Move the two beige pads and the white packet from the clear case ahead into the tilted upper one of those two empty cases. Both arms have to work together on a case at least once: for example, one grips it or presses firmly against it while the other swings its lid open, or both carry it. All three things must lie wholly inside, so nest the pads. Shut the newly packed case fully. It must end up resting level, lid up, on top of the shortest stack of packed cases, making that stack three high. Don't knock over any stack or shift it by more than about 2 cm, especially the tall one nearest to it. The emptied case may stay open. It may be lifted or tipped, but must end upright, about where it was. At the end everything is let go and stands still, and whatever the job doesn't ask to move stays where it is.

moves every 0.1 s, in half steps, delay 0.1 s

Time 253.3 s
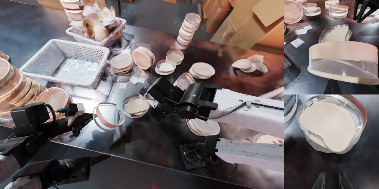C561 R518614287472594520566504575024 L455612281580538546551498414000

R503500517508502498500
R508510514503502493500
R510510513503504493500
R509510511503504493500
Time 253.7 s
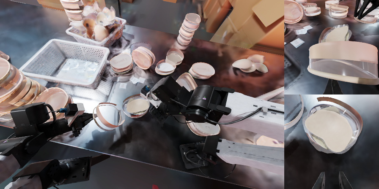C561 R518612288468592524565503576024 L455612281580538546551498414000

R508508509501504495500
R507506508
R505502504
hold
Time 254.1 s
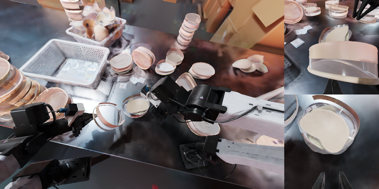C561 R519613289471592525566501575024 L455612281580538546551498414000

hold
hold
R496512493489508490500
R490524487479514480500
R486532485469522472500
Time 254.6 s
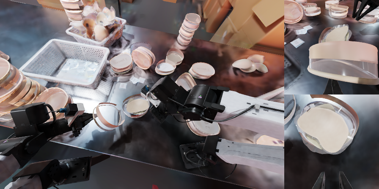C561 R519614289474594523567500574024 L455612281580538546551498414000

R483528480466526471500
R489532478470526474500
R491538477472524477500
R493540481481518484500
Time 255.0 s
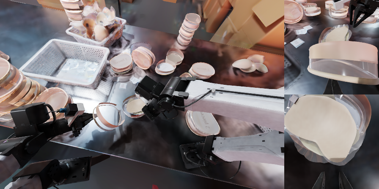C561 R515622289492599511575499566024 L455612281580538546551498414000

R490538487486512492500
R485520495492506498500
R480508502496504500500
R476502507
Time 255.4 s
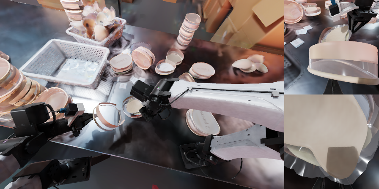C561 R516627288498600506577498563024 L455612281580538546551498414000

R474498511
R475496513
R477496512
R481496507
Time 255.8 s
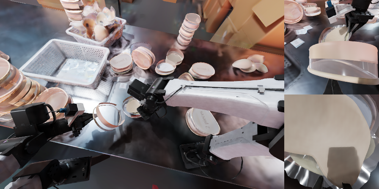C561 R513628290497600506577498563024 L455612281580538546551498414000

R487496501
R498492492
R504488484
R511470484504498511500
R520454483513494518500
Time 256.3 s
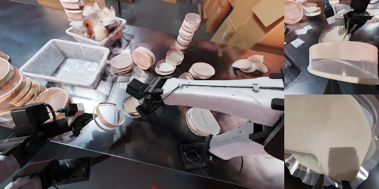C561 R512628290497600507577498563024 L455612281580538546551498414000

R523436488523492526500
R517428497530488531500
R512432504533486531500
R513436506534484529500
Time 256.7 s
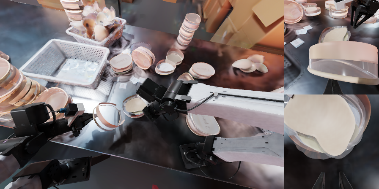C561 R517619288484597517575501566024 L455612281580538546551498414000

R504456507524488521500
R497474507516492511500
R492490507508496505500
R497500502
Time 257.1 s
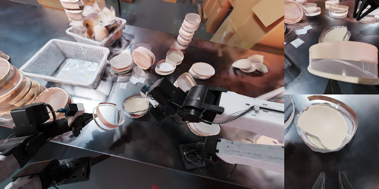C561 R518613289473593526572501570024 L455612281580538546551498414000

hold
hold
hold
hold
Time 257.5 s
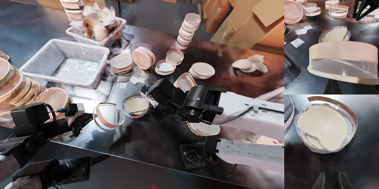C561 R518613289473592527571500570024 L455612281580538546551498414000

hold
hold
hold
R488506491489508493490
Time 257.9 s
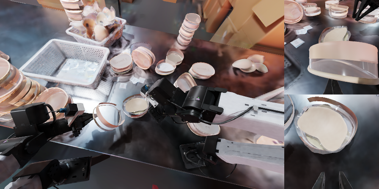C561 R518613289473592527571500570024 L455612281580538546551498414000

R475512482479516485490
R464518475468524477485
R463518469464530475488
R471518464462534472491
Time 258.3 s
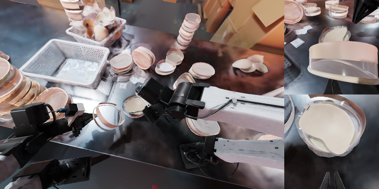C561 R513616288481596521575500567005 L455612281580538546551498414000

R477520458459534471500
R479526457456532470500
R481532458454532470500
R488538465456524470500
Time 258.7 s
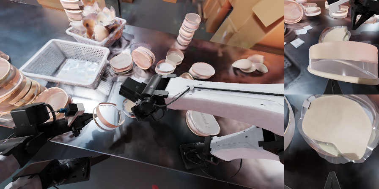C561 R505619285495600506583501555000 L455612281580538546551498414000

R494544471458516474500
R505536481466510478500
R509526488471508483500
R514512501481506488500
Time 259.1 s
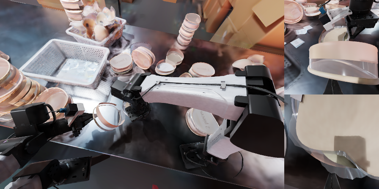C561 R502627284506599490587500550000 L455612281580538546551498414000

R518502506486504492500
R520500506489500493500
R519500508489498493500
R519500508490494492500
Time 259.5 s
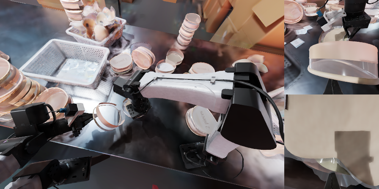C561 R504627286506599488588500548000 L455612281580538546551498414000

R520502506491492494500
R522504510493490492500
R524504513493490492500
R523504512495494491500
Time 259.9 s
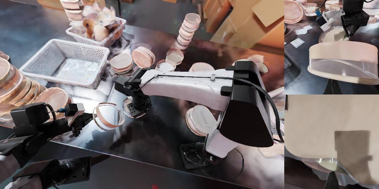C561 R504627287506599485585502552000 L455612281580538546551498414000

R521506511497496490500
R526502501502498492500
R531498493506500494500
R536486494515498502500
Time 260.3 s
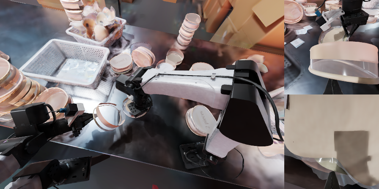C561 R505627287505599485584504554000 L455612281580538546551498414000

R539474495526496508500
R525458503532494518500
R507448512537492527500
R499448514540490527500
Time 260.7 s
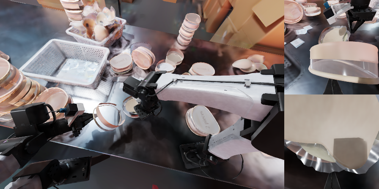C561 R511623287498600499583502556000 L455612281580538546551498414000

R501456513539488526500
R502458515539488526500
R500456516539488526500
R499454517540490527500
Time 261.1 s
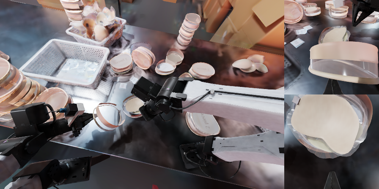C561 R513618287487598515580502560000 L455612281580538546551498414000

R496452516540488527500
R495466515529492520500
R491476512517496513500
R487488510509498506500
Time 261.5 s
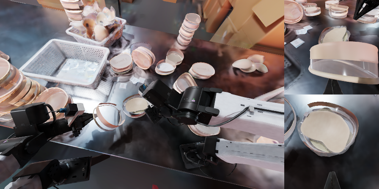C561 R514612289474591531577501564000 L455612281580538546551498414000

R491496505
R497498502
hold
hold
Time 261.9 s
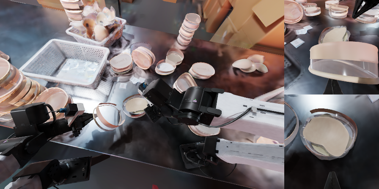C561 R513611290472590533576501565000 L455612281580538546551498414000

hold
R482514497491512494500
R467526496484524489500
R454534497477534486500
R452532498476544487500
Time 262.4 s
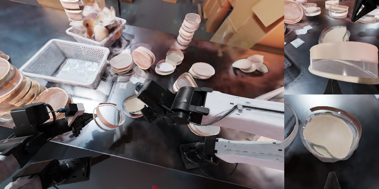C561 R508615289478593529579500561000 L455612281580538546551498414000

R458528497474548488500
R462530495473550486500
R476536496476542487500
R489542493479532489500
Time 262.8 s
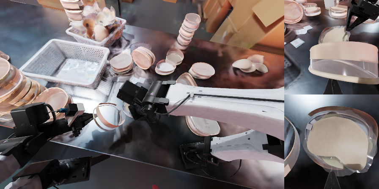C561 R501620291488596524589500546000 L455612281580538546551498414000

R503540489486522492500
R504536491490514495500
R503528493492508498500
R501530495495506499500
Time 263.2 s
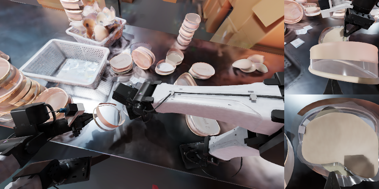C561 R500625290493598520593499537000 L455612281580538546551498414000

R506532494493504497500
R509532495493502497500
R514526496493496497500
R520520498493490497500
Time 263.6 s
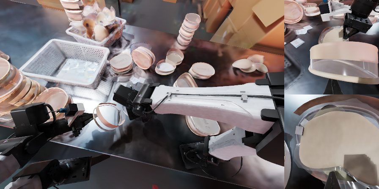C561 R500627290493598520593499537000 L455612281580538546551498414000

R524520497493484497500
R529518499492480495500
R536518502491480494500
R540518504492480491500
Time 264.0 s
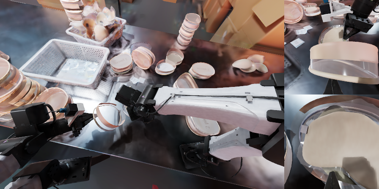C561 R500628291488597520589502545000 L455612281580538546551498414000

R543514505494480490500
R545512505494480490500
R548512506494480487500
R546510503493480488500
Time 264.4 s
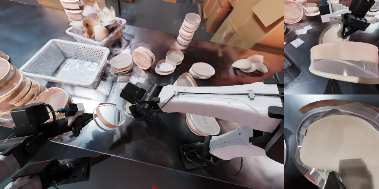C561 R502629293485597519584502553000 L455612281580538546551498414000

R537508496491484489500
R535508493491492489500
R533496489494496490500
R534484487494500490500
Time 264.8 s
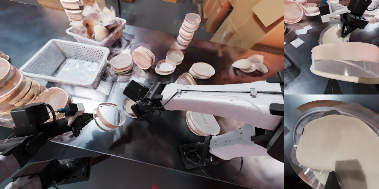C561 R503629294484597518580502560000 L455612281580538546551498414000

R536470486495500491500
R535458484497500495500
R539442483509498504500
R541428482519494512500
